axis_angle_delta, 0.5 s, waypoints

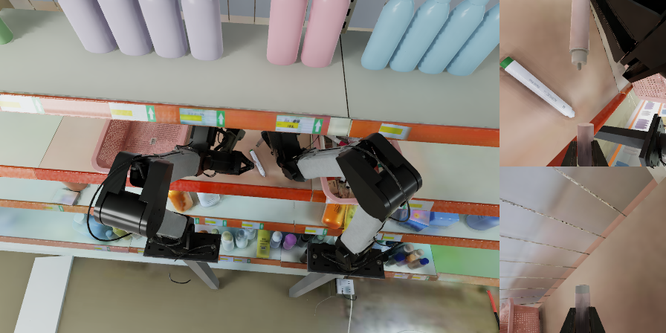R 373 -2 96, 86 20 -47, -29 -57 -77, 12. L 243 62 74, 26 -78 -58, -34 -63 70, 13. Camera -180 34 844, 48 3 -88, 9 -100 1

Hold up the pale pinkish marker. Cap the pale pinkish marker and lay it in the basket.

right position: -0.9 -0.1 -1.0; rotation: -0.65 0.64 0.40 2.0; gripper: 0.0
left position: 0.0 0.0 0.2; rotation: -0.60 -0.18 -0.78 0.8; gripper: 0.0
